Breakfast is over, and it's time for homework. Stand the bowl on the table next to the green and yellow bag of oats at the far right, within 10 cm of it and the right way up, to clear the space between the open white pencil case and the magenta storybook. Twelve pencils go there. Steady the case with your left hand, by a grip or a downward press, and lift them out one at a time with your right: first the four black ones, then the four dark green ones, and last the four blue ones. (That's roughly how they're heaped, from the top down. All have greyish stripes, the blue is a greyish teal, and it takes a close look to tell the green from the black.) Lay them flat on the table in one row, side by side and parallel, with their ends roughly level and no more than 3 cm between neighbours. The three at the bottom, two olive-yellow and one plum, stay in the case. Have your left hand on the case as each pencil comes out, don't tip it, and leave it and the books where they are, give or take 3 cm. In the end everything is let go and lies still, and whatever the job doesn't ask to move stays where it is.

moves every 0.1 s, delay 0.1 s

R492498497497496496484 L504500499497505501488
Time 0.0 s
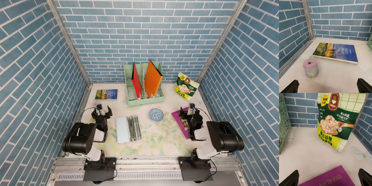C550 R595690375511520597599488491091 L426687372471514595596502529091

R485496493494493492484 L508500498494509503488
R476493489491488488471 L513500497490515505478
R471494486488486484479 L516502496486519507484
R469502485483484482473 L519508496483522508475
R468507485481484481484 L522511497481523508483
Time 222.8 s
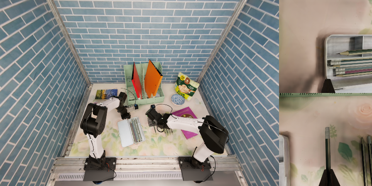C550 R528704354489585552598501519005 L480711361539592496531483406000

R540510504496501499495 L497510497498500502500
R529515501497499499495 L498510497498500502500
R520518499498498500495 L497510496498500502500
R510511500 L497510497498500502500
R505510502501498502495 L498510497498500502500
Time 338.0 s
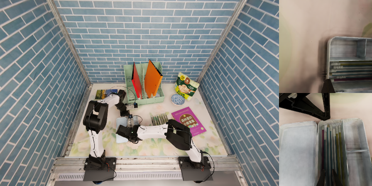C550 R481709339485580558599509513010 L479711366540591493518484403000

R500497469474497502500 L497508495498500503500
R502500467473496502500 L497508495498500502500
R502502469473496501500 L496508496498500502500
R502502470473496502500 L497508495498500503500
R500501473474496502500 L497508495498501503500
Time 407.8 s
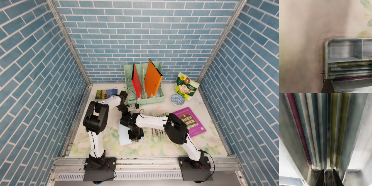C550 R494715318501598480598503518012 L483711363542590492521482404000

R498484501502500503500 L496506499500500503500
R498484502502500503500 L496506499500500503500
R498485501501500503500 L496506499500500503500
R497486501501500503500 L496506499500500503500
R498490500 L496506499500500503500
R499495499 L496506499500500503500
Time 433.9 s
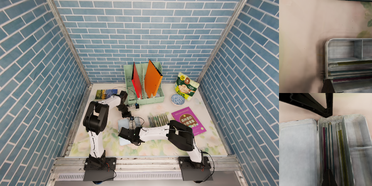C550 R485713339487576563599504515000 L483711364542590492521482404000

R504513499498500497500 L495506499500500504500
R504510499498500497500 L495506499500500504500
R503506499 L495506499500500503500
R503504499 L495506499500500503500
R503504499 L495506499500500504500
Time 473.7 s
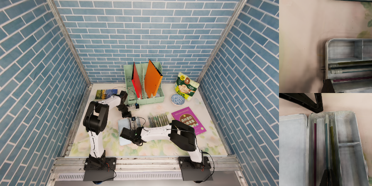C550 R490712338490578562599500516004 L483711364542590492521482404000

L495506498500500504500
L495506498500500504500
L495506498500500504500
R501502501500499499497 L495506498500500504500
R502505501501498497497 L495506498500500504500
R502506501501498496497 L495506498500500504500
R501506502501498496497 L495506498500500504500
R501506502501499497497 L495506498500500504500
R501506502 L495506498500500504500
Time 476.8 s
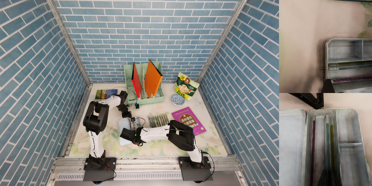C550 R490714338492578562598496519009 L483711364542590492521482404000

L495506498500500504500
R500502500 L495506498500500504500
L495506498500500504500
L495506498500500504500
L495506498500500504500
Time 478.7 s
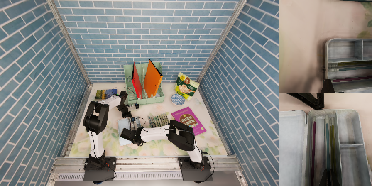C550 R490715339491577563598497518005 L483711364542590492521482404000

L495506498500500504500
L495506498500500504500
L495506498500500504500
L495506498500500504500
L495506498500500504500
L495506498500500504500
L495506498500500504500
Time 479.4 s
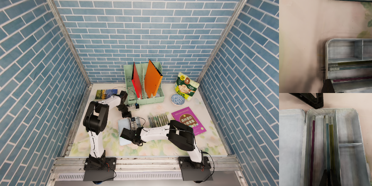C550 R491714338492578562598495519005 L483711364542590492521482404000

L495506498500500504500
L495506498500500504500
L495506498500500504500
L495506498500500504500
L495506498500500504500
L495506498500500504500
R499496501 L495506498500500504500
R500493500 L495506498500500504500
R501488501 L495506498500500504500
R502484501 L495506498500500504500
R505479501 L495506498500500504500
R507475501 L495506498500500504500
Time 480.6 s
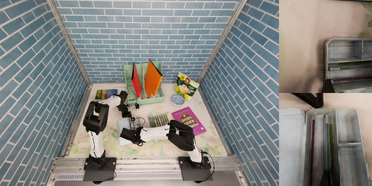C550 R491714338493579561598494519005 L483711364542590492521482404000

R511471501 L495506498500500504500
R513468501502500503496 L495506498500500504500
R511472503502501503496 L495506498500500504500
R508477504503501503496 L495506498500500504500
R505483505503501503496 L495506498500500504500
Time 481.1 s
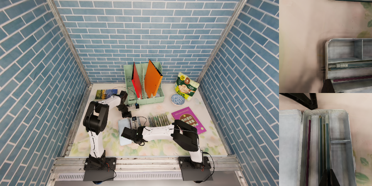C550 R494710337494580560598493519005 L483711364542590492521482404000

R503484505503501503496 L495506498500500504500
R503484505503501503496 L495506498500500504500
R503484505503500503496 L495506498500500504500
R502485504503500503496 L495506498500500504500
R499487504503500503496 L495506498500500504500
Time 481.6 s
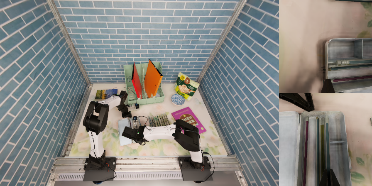C550 R496708337493580560598494518005 L483711364542590492521482404000

R497492503 L495506498500500504500
R498497502 L495506498500500504500
R498499502 L495506498500500504500
R498499502 L495506498500500504500
L495506498500500504500
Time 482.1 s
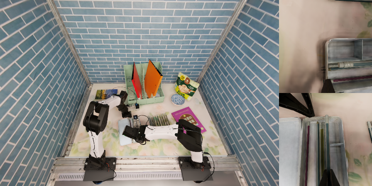C550 R495706338492578562598496518005 L483711364542590492521482404000

L495506498500500504500
L495506498500500504500
L495506498500500504500
L495506498500500504500
R509500502 L495506498500500504500
R519498505499500501496 L495506498500500504500
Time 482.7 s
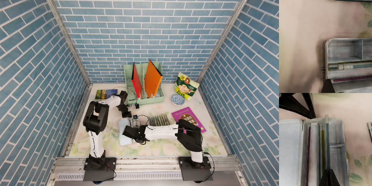C550 R496706338492578562598495518005 L483711364542590492521482404000

R531498509499500503496 L495506498500500504500
R535495512499499506496 L495506498500500504500
R533501511499498506496 L495506498500500504500
R527507509499497506496 L495506498500500504500
R513509505498496505496 L495506498500500504500
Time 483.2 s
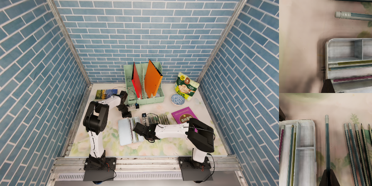C550 R513707343493577563599496516005 L483711364542590492521482404000

R508510504498496505496 L495506498500500504500
R504508504499496505496 L495506498500500504500
R507509503499497505496 L495506498500500504500
R505507503499498504496 L495506498500500504500
R501506502499498505496 L495506498500500504500
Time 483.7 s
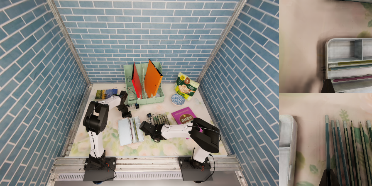C550 R520712344492578562598497517005 L483711364542590492521482404000

R498505502499498505496 L495506498500500504500
R498506501498498504496 L495506498500500504500
R497505500498498504496 L495506498500500504500
R495506500498498503496 L495506498500500504500
R495508499498498503496 L495506498500500504500
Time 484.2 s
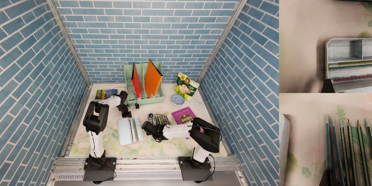C550 R522714345490578562598498518005 L483711364542590492521482404000

R495510499498498503496 L495506498500500504500
R496510498498498502496 L495506498500500504500
R497510498498498501496 L495506498500500504500
R496508498497499501496 L495506498500500504500
R497509497497499501496 L495506498500500504500
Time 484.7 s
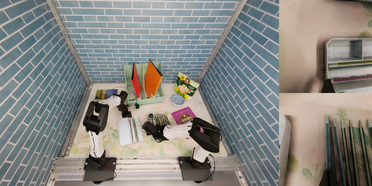C550 R521714346488576563598500518005 L483711364542590492521482404000

R498509497497499500496 L495506498500500504500
R497509497497499500496 L495506498500500504500
R498508497497499500496 L495506498500500504500
R498505498 L495506498500500504500
R498501499 L495506498500500504500
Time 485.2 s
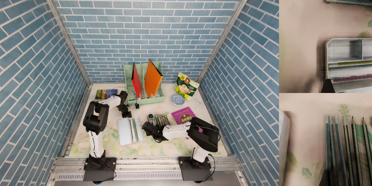C550 R521716345488578561598500519005 L483711364542590492521482404000

L495506498500500504500
L495506498500500504500
L495506498500500504500
L495506498500500504500
R499500501 L495506498500500504500
R499501502 L495506498500500504500
R499501502 L495506498500500504500
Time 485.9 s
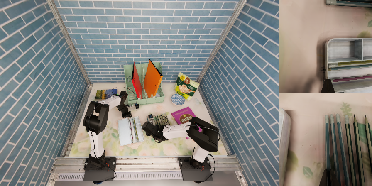C550 R520717345487578561598501520005 L483711364542590492521482404000

L495506498500500504500
R499500500500500500514 L495506498500500504500
R500500500500500500506 L495506498500500504500
L495506498500500504500
L495506498500500504500
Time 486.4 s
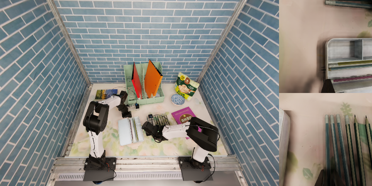C550 R520717345487578561598501519011 L483711364542590492521482404000

L495506498500500504500
L495506498500500504500
L495506498500500504500
R499498500 L495506498500500504500
R499496500 L495506498500500504500
R500494500501500501500 L495506498500500504500
R499491500 L495506498500500504500
R498485501502500503500 L495506498500500504500
R498479501503500505500 L495506498500500504500
R495470502504500507500 L495506498500500504500
R494467503505500508500 L495506498500500504500
R495467502505500508500 L495506498500500504500
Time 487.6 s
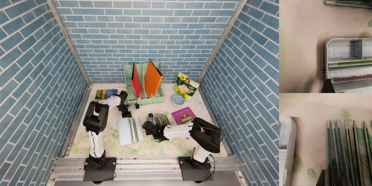C550 R519711346483576563598505519011 L483711364542590492521482404000

R496468502505500508500 L495506498500500504500
R496469502505500508500 L495506498500500504500
R497472501504500507500 L495506498500500504500
R499480500503500505500 L495506498500500504500
R499487500502500503500 L495506498500500504500
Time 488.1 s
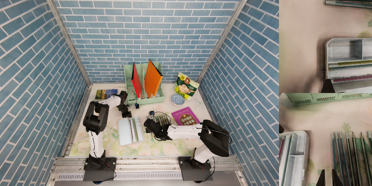C550 R517702347477571567597513520011 L483711364542590492521482404000

R500491499 L495506498500500504500
R500493499 L495506498500500504500
R500493499 L495506498500500504500
R500493499 L495506498500500504500
R500493499 L495506498500500504500
R501495499 L495506498500500504500
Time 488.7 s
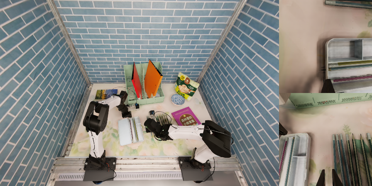C550 R517701347476570567597514520011 L483711364542590492521482404000

R501498500 L495506498500500504500
L495506498500500504500
L495506498500500504500
L495506498500500504500
L495506498500500504500
R495501498499500499500 L495506498500500504500
R490501497499500497500 L495506498500500504500
R480501495498501496489 L495506498500500504500
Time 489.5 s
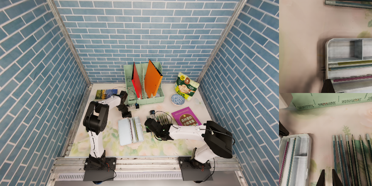C550 R517700346476570567597514520011 L483711364542590492521482404000

R471502495497501494489 L495506498500500504500
R466506492497502493500 L495506498500500504500
R465509490496502492500 L495506498500500504500
R466512489496503491500 L495506498500500504500
R471512491496503491500 L495506498500500504500
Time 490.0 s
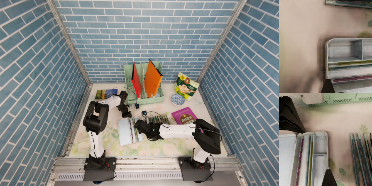C550 R501700343479573565597509521000 L483711364542590492521482404000

R481511493497503492500 L495506498500500504500
R488513494498503493500 L495506498500500504500
R491514495498503494500 L495506498500500504500
R490515496499502494500 L495506498500500504500
R490514497499502495500 L495506498500500504500
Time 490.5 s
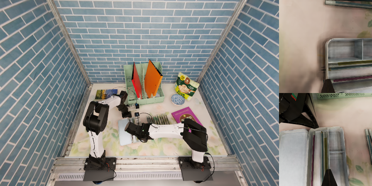C550 R493702341484576563598505519000 L483711364542590492521482404000

R492512498499501496500 L495506498500500504500
R495512498500501497500 L495506498500500504500
R496513499500501497500 L495506498500500504500
R496514499500501497500 L495506498500500504500
R495515499 L495506498500500504500
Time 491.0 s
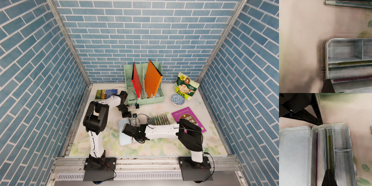C550 R491705340486577562598503518000 L483711364542590492521482404000

R495513499 L495506498500500504500
R496510500 L495506498500500504500
R496507501 L495506498500500504500
R497506501 L495506498500500504500
R497506501 L495506498500500504500
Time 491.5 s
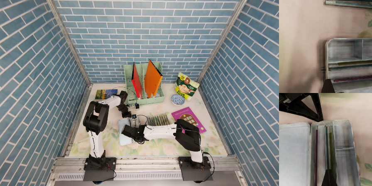C550 R491706339487577562598502518000 L483711364542590492521482404000

R497506501 L495506498500500504500
R497505501 L495506498500500504500
R498503501 L495506498500500504500
R498500501 L495506498500500504500
L495506498500500504500
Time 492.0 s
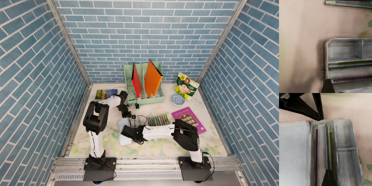C550 R490708340488577563598501518000 L483711364542590492521482404000

L495506498500500504500
L495506498500500504500
L495506498500500504500
L495506498500500504500
R500507499 L495506498500500504500
R501512499499500498500 L495506498500500504500
R501512499 L495506498500500504500
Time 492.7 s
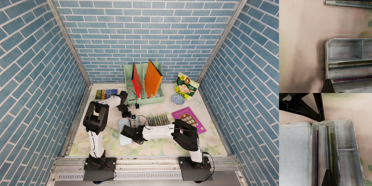C550 R489709340488577563598501518000 L483711364542590492521482404000

R503512499499500497500 L495506498500500504500
R502509499 L495506498500500504500
R502509500499500498500 L495506498500500504500
R502508499 L495506498500500504500
R503509499499500497500 L495506498500500504500
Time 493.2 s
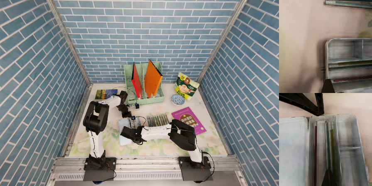C550 R490713340490578562598498518000 L483711364542590492521482404000

R503508499 L495506498500500504500
R503508499499500497500 L495506498500500504500
R503505499 L495506498500500504500
R503503499 L495506498500500504500
R503504499 L495506498500500504500
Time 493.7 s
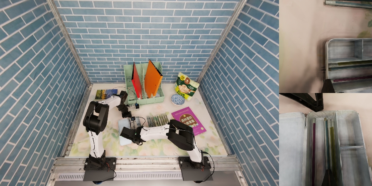C550 R490715340491578562598497517000 L483711364542590492521482404000

R504503499 L495506498500500504500
R504503499 L495506498500500504500
R504503499 L495506498500500504500
R504503499 L495506498500500504500
R504503499 L495506498500500504500
R503503499 L495506498500500504500
R503503499 L495506498500500504500
R503503499 L495506498500500504500
R503503499 L495506498500500504500
R502503499 L495506498500500504500
R501502499 L495506498500500504500
R501502499 L495506498500500504500
R501502499 L495506498500500504500
R501502499 L495506498500500504500
R501502499 L495506498500500504500
R501502499 L495506498500500504500
R501502499 L495506498500500504500
R501502499 L495506498500500504500
R501502499 L495506498500500504500
R499502500500500501514 L495506498500500504500
R497502501500500502508 L495506498500500504500
R495502501501500503510 L495506498500500504500
R494502501500499504500 L495506498500500504500
R494502500500499504500 L495506498500500504500
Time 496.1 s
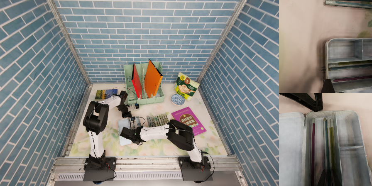C550 R490715340492578562598497517012 L483711364542590492521482404000

R495502500500499503500 L495506498500500504500
R495502499500499503500 L495506498500500504500
R495502500500499503500 L495506498500500504500
R495502500500500503500 L495506498500500504500
R495502500500500503500 L495506498500500504500
R495502500 L495506498500500504500
R497502500 L495506498500500504500
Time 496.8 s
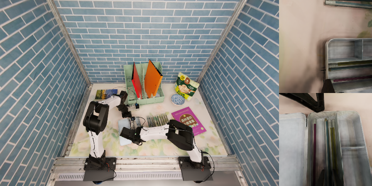C550 R489715340491577563598498517012 L483711364542590492521482404000

R498502500 L495506498500500504500
R499502499 L495506498500500504500
R499502499 L495506498500500504500
R500502498 L495506498500500504500
R500502499 L495506498500500504500
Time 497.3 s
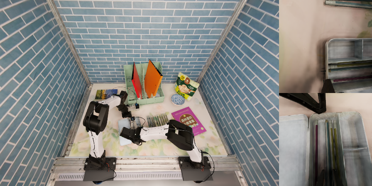C550 R489715340490577563599499517012 L483711364542590492521482404000

L495506498500500504500
L495506498500500504500
L495506498500500504500
L495506498500500504500
L495506498500500504500
L495506498500500504500
R498501499500499501500 L495506498500500504500
R497501500 L495506498500500504500
R495501501500500502500 L495506498500500504500
R494501501500500503500 L495506498500500504500
R494501501 L495506498500500504500
R495501500 L495506498500500504500
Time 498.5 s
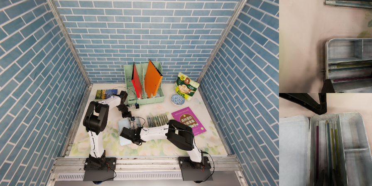C550 R488715341489576564599500517012 L483711364542590492521482404000

R497502500 L495506498500500504500
R497502499 L495506498500500504500
R498501499 L495506498500500504500
R498502499 L495506498500500504500
R499502499 L495506498500500504500
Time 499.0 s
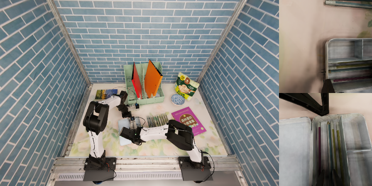C550 R487715340487577563598502518012 L483711364542590492521482404000

L495506498500500504500
R500496501 L495506498500500504500
R500496501 L495506498500500504500
R500496501 L495506498500500504500
R500496501 L495506498500500504500
R500496501 L495506498500500504500
R500498501501500500488 L495506498500500504500
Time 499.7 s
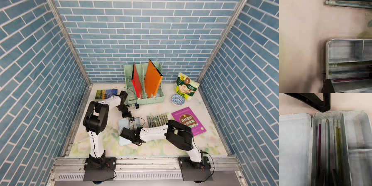C550 R487716340487577563598502518009 L483711364542590492521482404000

R500499500500500500488 L495506498500500504500
R501500500500500499495 L495506498500500504500
R501500500500500499495 L495506498500500504500
R501500500500500499495 L495506498500500504500
L495506498500500504500
L495506498500500504500
L495506498500500504500
L495506498500500504500
L495506498500500504500
L495506498500500504500
L495506498500500504500
L495506498500500504500
L495506498500500504500
L495506498500500504500
L495506498500500504500
L495506498500500504500
R500499498 L495506498500500504500
R501499495 L495506498500500504500
R502498494 L495506498500500504500
R503498492 L495506498500500504500
R504498491 L495506498500500504500
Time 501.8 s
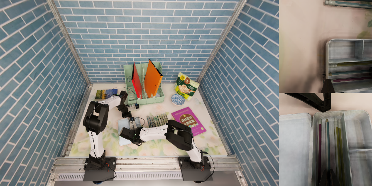C550 R487716340487577563598502517005 L483711364542590492521482404000

R504497490 L495506498500500504500
R504497492 L495506498500500504500
R505497494 L495506498500500504500
R505497495 L495506498500500504500
R505497495 L495506498500500504500
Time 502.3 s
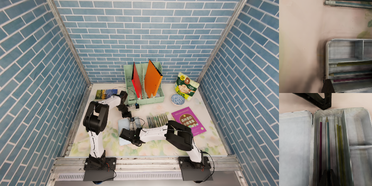C550 R487716339487577563598502517005 L483711364542590492521482404000

R505497495 L495506498500500504500
R504497495 L495506498500500504500
R503498497 L495506498500500504500
R502498499 L495506498500500504500
R502498501 L495506498500500504500
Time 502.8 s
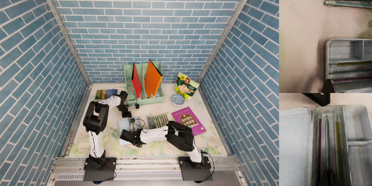C550 R488716337487577563598502518005 L483711364542590492521482404000

R501498501 L495506498500500504500
R500498502 L495506498500500504500
R500498502 L495506498500500504500
R500498502 L495506498500500504500
R500498502 L495506498500500504500
R500498502 L495506498500500504500
R499498501 L495506498500500504500
R499498501 L495506498500500504500
R499495501 L495506498500500504500
R500492502 L495506498500500504500
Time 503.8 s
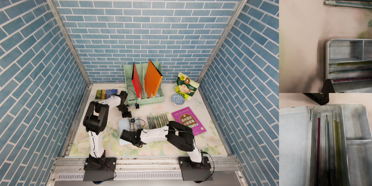C550 R488716337488577562598501518005 L483711364542590492521482404000

R500489502 L495506498500500504500
R500487502 L495506498500500504500
R499489503 L495506498500500504500
R498490504502500502495 L495506498500500504500
R498492505503500502495 L495506498500500504500
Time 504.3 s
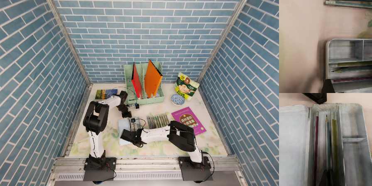C550 R490715336489579561598500518005 L483711364542590492521482404000

R498493505503501502495 L495506498500500504500
R497493505503501502495 L495506498500500504500
R497493505503501502495 L495506498500500504500
R497493505503500502495 L495506498500500504500
R497493505503501502495 L495506498500500504500
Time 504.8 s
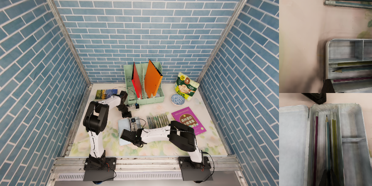C550 R490715336489579561598500518005 L483711364542590492521482404000

R497494505503501502495 L495506498500500504500
R497495504 L495506498500500504500
R497496503 L495506498500500504500
R496497502 L495506498500500504500
R497497502 L495506498500500504500
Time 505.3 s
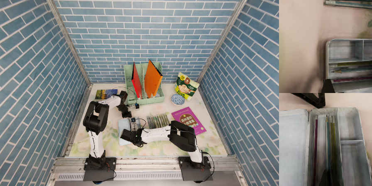C550 R490713337489577563598500518005 L483711364542590492521482404000

R498498501 L495506498500500504500
R498499501 L495506498500500504500
L495506498500500504500
L495506498500500504500
L495506498500500504500
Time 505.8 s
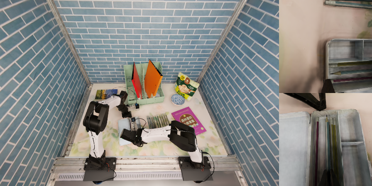C550 R489713337488577563598502517005 L483711364542590492521482404000

R503498500 L495506498500500504500
R506496501 L495506498500500504500
R509491501 L495506498500500504500
R511488500 L495506498500500504500
R514488499 L495506498500500504500
R517489497498499497495 L495506498500500504500
R525495499498499496495 L495506498500500504500
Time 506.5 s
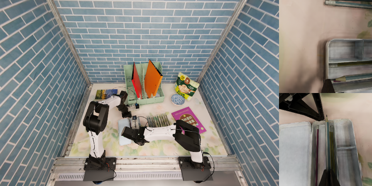C550 R491706339485575564598505517005 L483711364542590492521482404000

R530499502498499496495 L495506498500500504500
R538504504498499496495 L495506498500500504500
R541505506498499497495 L495506498500500504500
R540510507498498498495 L495506498500500504500
R535512506498497499495 L495506498500500504500
